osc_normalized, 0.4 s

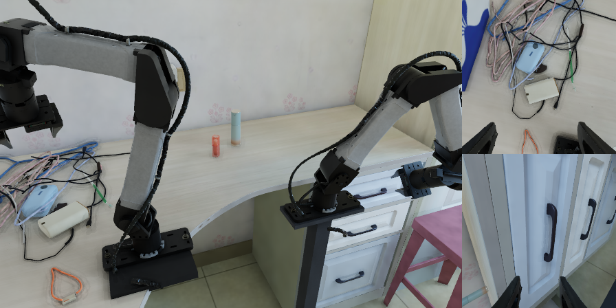R 56 -539 -21, 76 -2 -65, -65 -2 -76, 40. L 147 426 263, 47 11 -87, 24 -97 1, 81. Camera -614 244 605, 82 -29 -50, -33 -94 0

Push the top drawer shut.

[0.003, 0.001, -0.001, 0.007, -0.006, -0.001, 0.14, 0.000, 0.000, 0.000, 0.000, 0.000, 0.000, -0.76]
